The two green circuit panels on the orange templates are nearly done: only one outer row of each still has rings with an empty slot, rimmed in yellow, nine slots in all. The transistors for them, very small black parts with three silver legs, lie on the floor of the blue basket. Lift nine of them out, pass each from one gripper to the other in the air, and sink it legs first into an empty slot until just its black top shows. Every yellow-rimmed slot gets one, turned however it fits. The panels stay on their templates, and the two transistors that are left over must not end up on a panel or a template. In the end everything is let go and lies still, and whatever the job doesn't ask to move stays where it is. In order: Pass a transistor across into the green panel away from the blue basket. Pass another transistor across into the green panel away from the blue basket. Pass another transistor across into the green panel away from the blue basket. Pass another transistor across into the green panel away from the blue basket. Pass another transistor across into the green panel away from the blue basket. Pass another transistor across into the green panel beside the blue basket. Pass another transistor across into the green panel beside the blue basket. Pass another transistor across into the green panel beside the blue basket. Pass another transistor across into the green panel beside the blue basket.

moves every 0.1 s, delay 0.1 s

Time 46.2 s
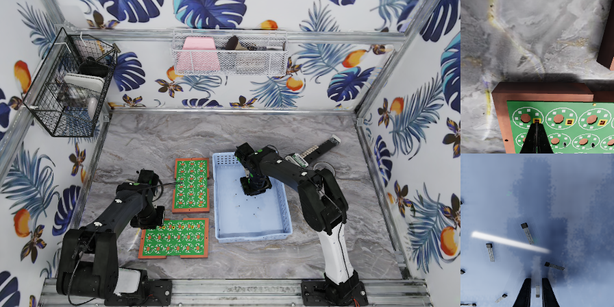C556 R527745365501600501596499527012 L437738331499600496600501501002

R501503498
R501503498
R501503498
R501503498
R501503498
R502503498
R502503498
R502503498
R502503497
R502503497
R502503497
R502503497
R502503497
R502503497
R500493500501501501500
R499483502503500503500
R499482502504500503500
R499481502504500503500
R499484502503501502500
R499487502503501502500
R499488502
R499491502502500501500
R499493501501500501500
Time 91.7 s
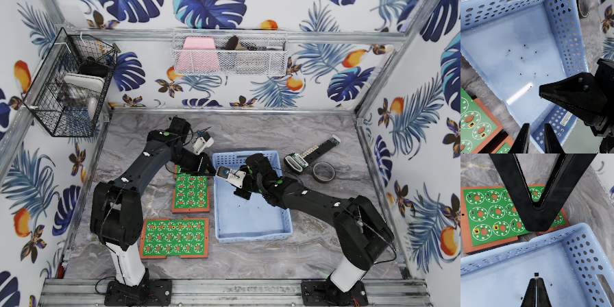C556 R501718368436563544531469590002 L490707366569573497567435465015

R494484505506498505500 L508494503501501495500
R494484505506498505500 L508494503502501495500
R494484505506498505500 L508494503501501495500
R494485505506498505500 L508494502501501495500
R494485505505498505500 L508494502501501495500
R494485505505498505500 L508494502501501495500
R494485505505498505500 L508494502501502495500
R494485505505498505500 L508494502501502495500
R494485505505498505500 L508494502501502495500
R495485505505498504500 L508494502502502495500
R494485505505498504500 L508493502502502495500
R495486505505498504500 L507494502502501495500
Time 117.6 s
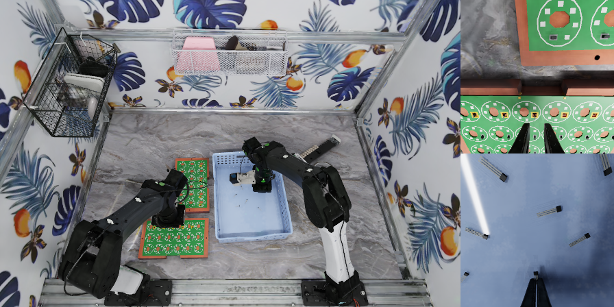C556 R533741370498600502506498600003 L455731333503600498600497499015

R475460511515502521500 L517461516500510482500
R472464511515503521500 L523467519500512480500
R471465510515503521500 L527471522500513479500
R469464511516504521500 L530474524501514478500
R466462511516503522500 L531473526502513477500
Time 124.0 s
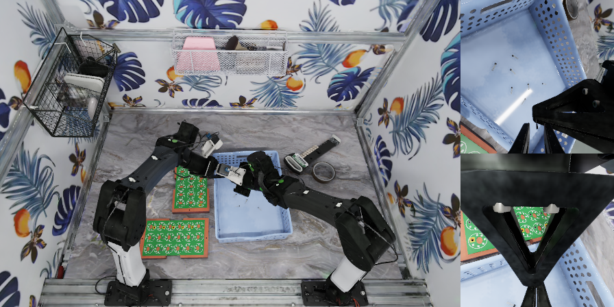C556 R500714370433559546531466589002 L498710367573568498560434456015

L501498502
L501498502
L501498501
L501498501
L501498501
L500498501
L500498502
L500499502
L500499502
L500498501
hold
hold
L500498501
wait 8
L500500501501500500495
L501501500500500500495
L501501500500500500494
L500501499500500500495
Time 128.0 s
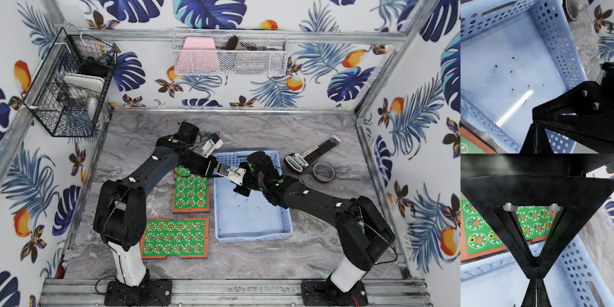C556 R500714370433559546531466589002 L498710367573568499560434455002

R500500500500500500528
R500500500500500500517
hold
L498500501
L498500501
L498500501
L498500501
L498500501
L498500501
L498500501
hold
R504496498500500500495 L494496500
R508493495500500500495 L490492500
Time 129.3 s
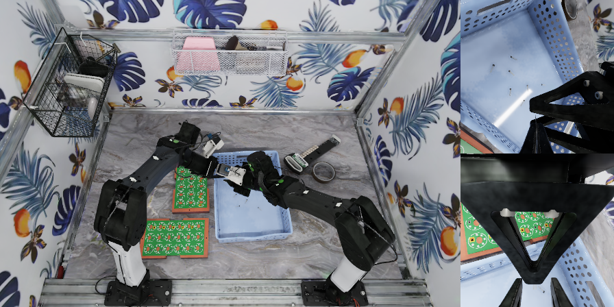C556 R500714370433559546531466589028 L499710367574568498560433456002

R517495491496502498492 L480492495499498505500
R524497487492503496492 L471492492499497508500
R531502484486506492492 L467493485498495513500
R533508482481508489492 L465493480499493517500
R533514480478509487495 L466497474498492519500
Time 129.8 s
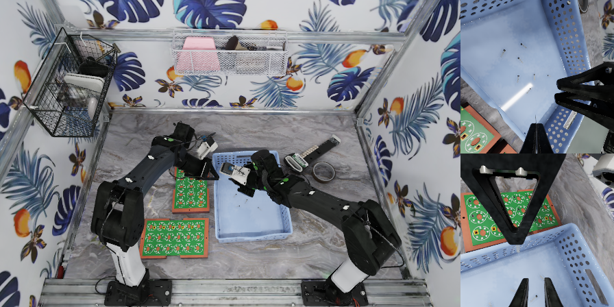C556 R506714367438566543533472590014 L491710363568574496567437462002

R533514480477511486500 L465503471496491521500
R535516479477513485500 L466509470495490522500
R536518478477514484500 L466511470495489523500
R536521478478515482500 L467511469496488523500
R537525478478515481500 L469510469497488523500
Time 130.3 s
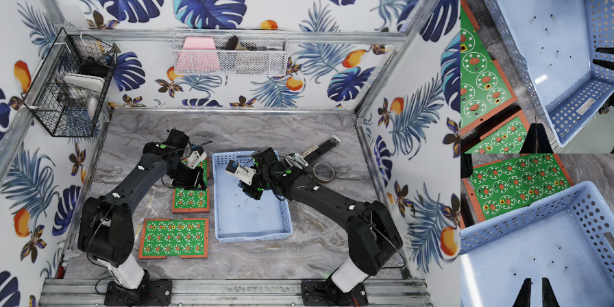C556 R514717362452582532542490590012 L480713352549587498584452473002

R537528478478515480500 L470510469497488522500
R537529477478516479500 L469511470498487522500
R537528478479516479500 L469513471498487523500
R536526478480517478500 L469514471499487523500
R535526478481517478500 L470516473500486523500
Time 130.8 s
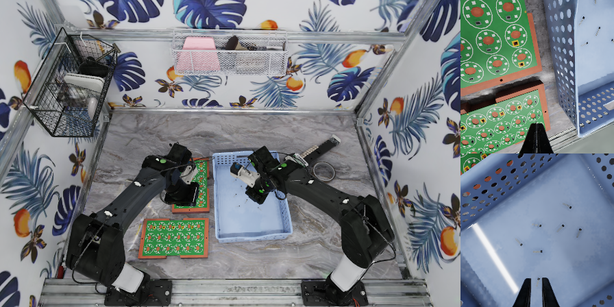C556 R523725356473595518556501583012 L472718340528596498595472486002

R535526478481516477500 L469517473500486523500
R532526479484514480500 L472519478501487521500
R529524481488511483500 L476519484502489517500
R525519482491508486500 L480517489503491514500
R520518485493505489500 L485514496504493510500
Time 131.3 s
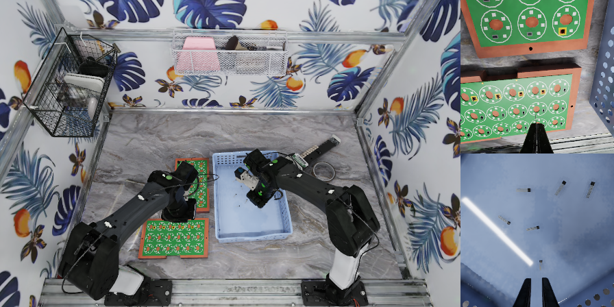C556 R529733353490599506569503573012 L465726330508600495600492498002

R518520486494503491500 L490510502505495507500
R517521487495501492500 L492509504506497505500
R516520487495500492500 L493508504505498504500
R513514490497500493500 L493506503504499504500
R513513491497500494500 L493505503504499504500
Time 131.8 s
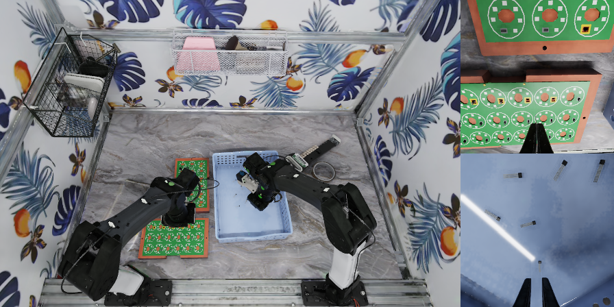C556 R530737352493600504570502571012 L464730330506600498600494501002

R513514490497500494500 L493507502503499504500
R514514490496500494500 L492507501502499504500
R513514489496500494500 L492506501502500504500
R513513490496500494500 L493506501502500504500
R513511489497500494500 L492505500502500505500
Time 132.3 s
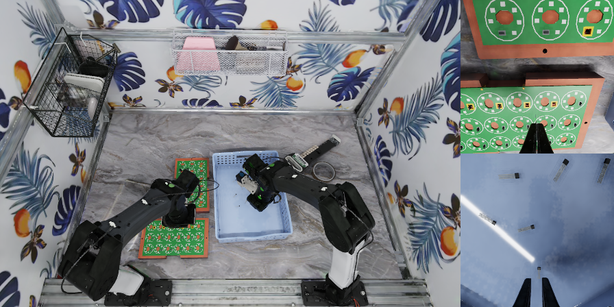C556 R530739352493600504570502571012 L465732331507600499600493501002

R513510489497500494500 L492504500501500505500
R513509489496500494500 L492503500501500505500
R513507489496500494500 L492503500501500505500
R513507489496500494500 L492502500501500505500
R513507489496500494500 L492502500501500505500
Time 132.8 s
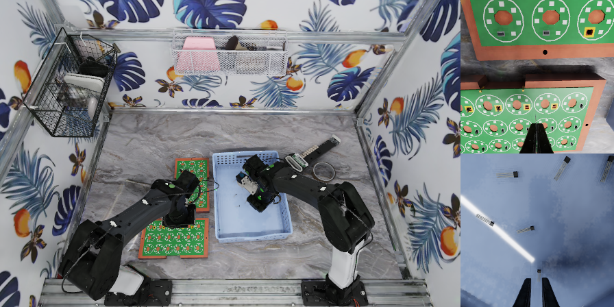C556 R530740352493600504570502571012 L465733331506600499600494501002

R513507489496500494500 L492502500501500505500
R513507489496500494500 L492502500501500505500
R513507489496500494500 L492501500502500505500
R512506490497500494500 L493501499501500504500
R509505492497500495500 L495501499
R506502495498500497500 L496501499
R505501496 L497501499
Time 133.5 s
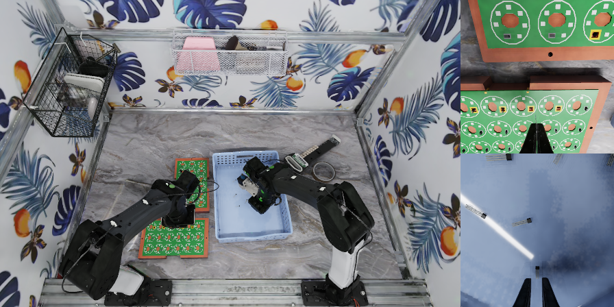C556 R532742350496600503571501571012 L464733331504600500600496501002

R504500497 L497501499
R504500497 L497501499
R504500497 L497501499
R503500496 L497501498
R503500496 L497500499
R503500496 L498500499
R504500497
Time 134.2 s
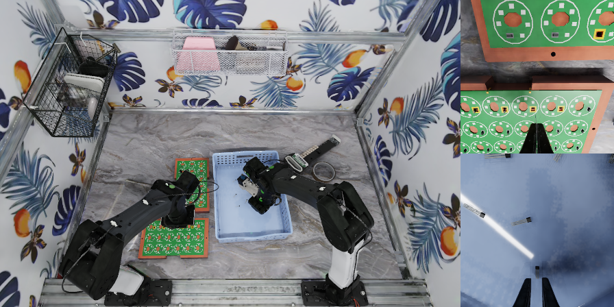C556 R532742350496600503571501571012 L463733331503600500600497501002

R504500497
R503500497
R503500497
R503500497
R503500497
R502502498 L500501501
R502504499500499498500 L500503502
R502505499 L500504501500500501500
R502506499499499498500 L499505500499500501500
R502506500 L499506500498500502500
R501505500 L499506499
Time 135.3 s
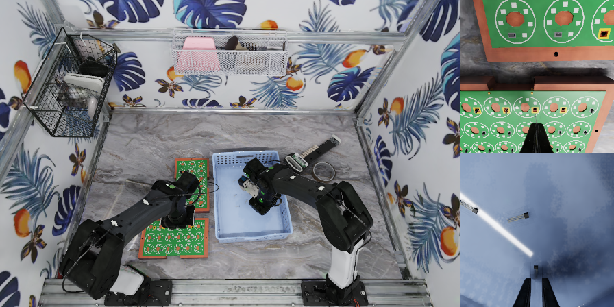C556 R533743349498600501571500571012 L462734331502600500600498501002

R500502501 L500505500
L500502501
L501502500
hold
hold
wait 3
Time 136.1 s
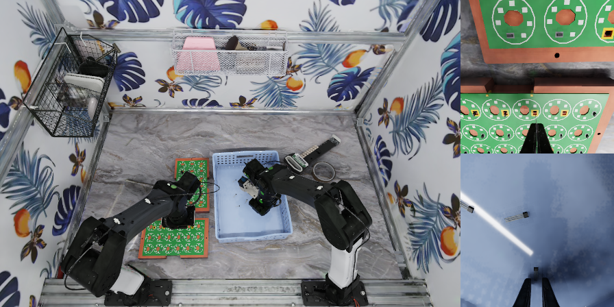C556 R534744349499600501571500571012 L463735331501600499600499501002

hold
hold
hold
hold
R499501500 L499503499498500501500
R499502501 L499505499497500501500
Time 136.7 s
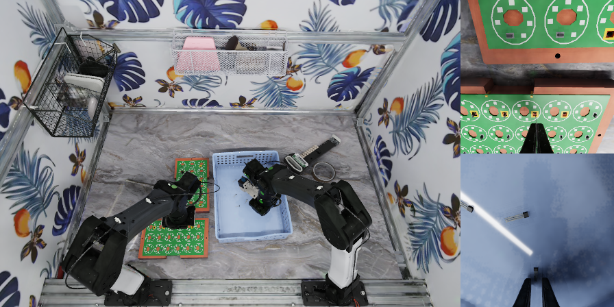C556 R534744349499600501570500571012 L463735331501600499600499501002

R499502500499501500500 L499505499
R500503500 L499503499
hold
R499501500
hold
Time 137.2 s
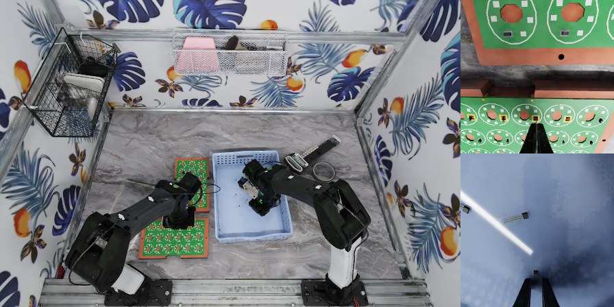C556 R534745349500600500570500571012 L462737331500600497600500501002

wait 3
R500501500500500500495 L500502500
R501500500500500500495 L500504500501500500500
R501500499500500500495 L500506500
R501500498499500500495 L500506500
R500500498 L500504501
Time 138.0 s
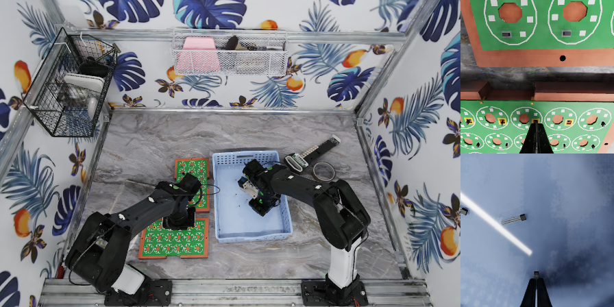C556 R534745350500600501570499571002 L462738331500600498600500501002

R500500498 L500503501
R500500498 L500503501
L500502501
R500500498499500500506
hold
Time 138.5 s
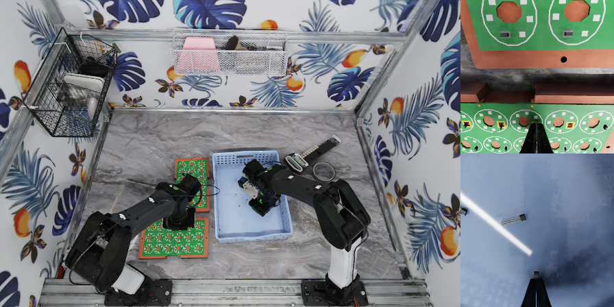C556 R534745350500600501570499571002 L462739331500600498600500501002

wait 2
R500491499 L500501501500500500515
R500482499 L500501501500500500515
R498474500502497504500 L500488501500500500510
R496466501505494508500 L500476501
R491462504509491512500 L503463504501502495500
R487460507511489515500 L506454509502505490500
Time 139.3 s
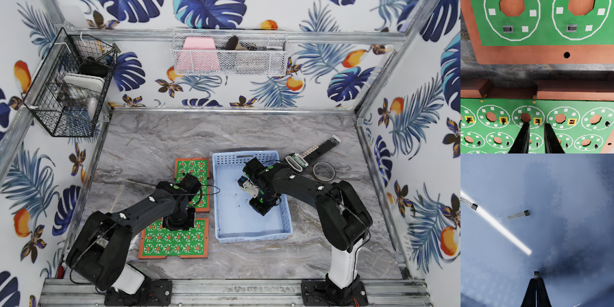C556 R533740350497600503567500574002 L462736331499600496600501501015

R482466509512488515500 L511454515502508484500
R479471512512488516500 L515459519501511480500
R476474513513488516500 L520464522501513478500
R474473514514487517500 L524467523501515476500
R472471516516487517500 L528469525502516476500
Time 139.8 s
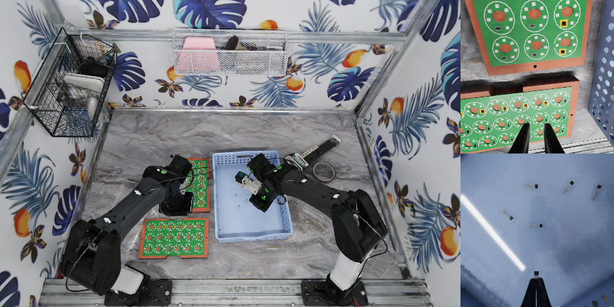C556 R528733353482597513557500582002 L466722340519598499598481492015

R470469516517487517500 L529470527503516475500
R469469517518487517500 L530470528504515474500
R469468517518488517500 L530469530505514474500
R468468517519488517500 L531470530506514473500
R467467517520487517500 L532469531508514473500
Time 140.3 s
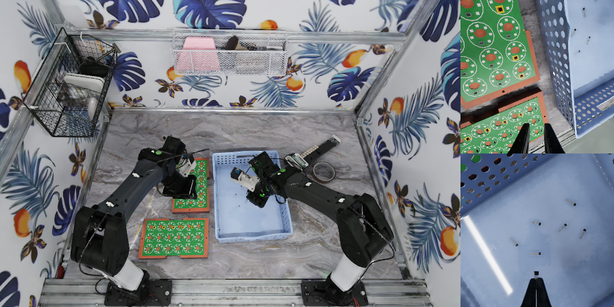C556 R520729359466591524548494588002 L475714351544590497588457478015

R465465517521487517500 L533469531509513472500
R465464517521487517500 L533468533510513472500
R471467513517490515500 L526473525509510478500
R473467512517491514500 L525476524508508482500
R475468510516492513500 L523478521507506485500
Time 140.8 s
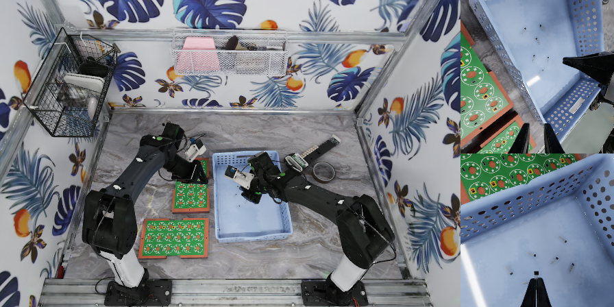C556 R512725364453581534539485591002 L483708360563578495572439467015

R475468509516492513500 L524478524507505486500
R479469507514493511500 L520481518507504488500
R479469508514493511500 L518486512506504490500
R479470508514493511500 L517490508505503492500
R479471507514493511500 L518493508504503493500
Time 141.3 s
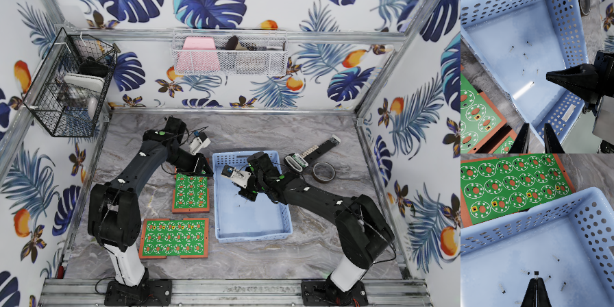C556 R507722367445574539535478591002 L487706366568573497567435464015

R480472506514493511500 L519494507503502494500
R484475504511495509500 L515493506503502494500
R484475504512495509500 L514493505503501494500
R484475505513494510500 L514494505503501494500
R485476504512494509500 L514495504502502494500
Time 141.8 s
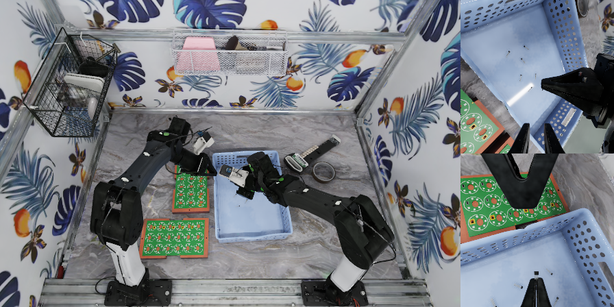C556 R504720369440567543533471590002 L490707367569572497566435462015

R485476504510495508500 L513497502502502495500
R486476504508496507500 L512498501501502495500
R487479502507497506500 L511496501501501495500
R488480502506497506500 L509496501501501495500
R489481501505497506500 L508495501501502495500
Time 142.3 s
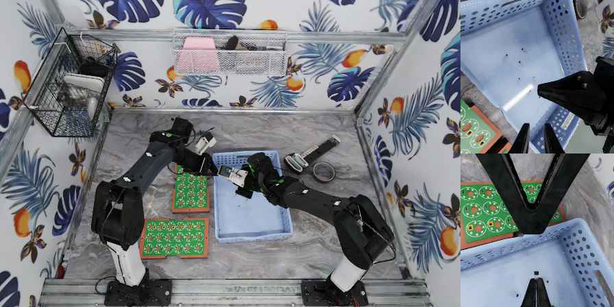C556 R503718369437564545532468589002 L492708367569572497566435462015

R490482502505497505500 L508495501501502496500
R491482502505497505500 L508494501501502496500
R491482502505497505500 L508494501502502496500
R491482502505498505500 L508493501502502495500
R491483502504498505500 L508493501502502495500
R491482502504498505500 L507493501502502496500
R491482502505498505500 L507494501501502496500
R491482502505498505500 L507494501501502496500
R491482502505498505500 L507493501501502496500
R491483502505498505500 L507493501501502496500
R491483502505498505500 L507493501502502495500
